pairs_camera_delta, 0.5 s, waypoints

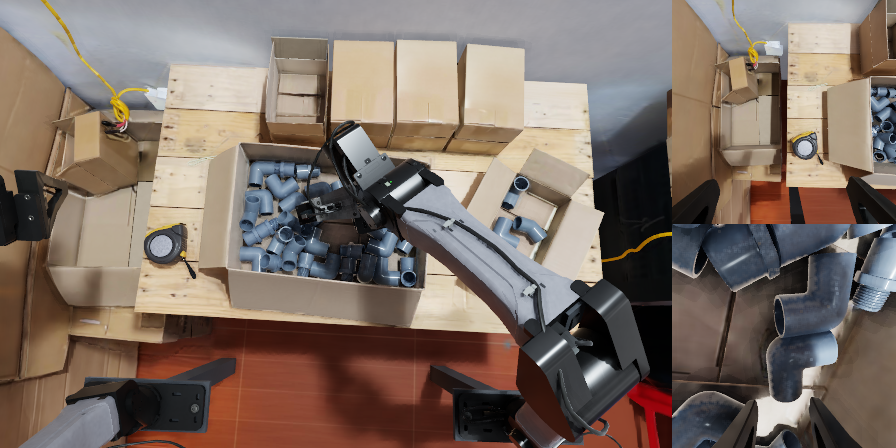R 45 -48 740, -9 -8 99, -26 -96 -10, 39. L -350 -39 469, 1 -31 95, 100 3 0, 92. Camera 753, 0 -21 -98

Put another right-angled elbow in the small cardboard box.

R: position x=-5 y=-1 z=+31 rotation rx=+0.4 ry=+0.1 rz=+0.5 grip=+1 | L: position x=+0 y=+0 z=+0
